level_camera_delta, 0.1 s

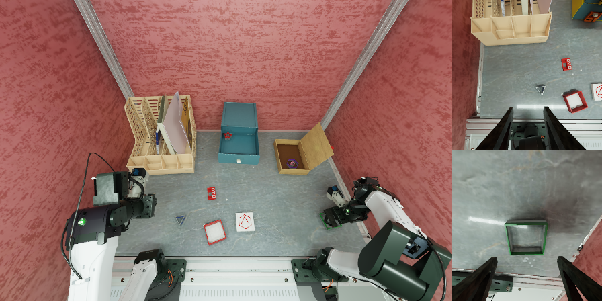R 481 742 220, 0 100 0, 98 0 19, 91. L -262 565 224, 0 86 51, 100 0 1, 48. Camera 799, 1 78 63, 100 -1 0

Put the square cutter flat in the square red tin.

R501516510501500499501 L500500500500500500500
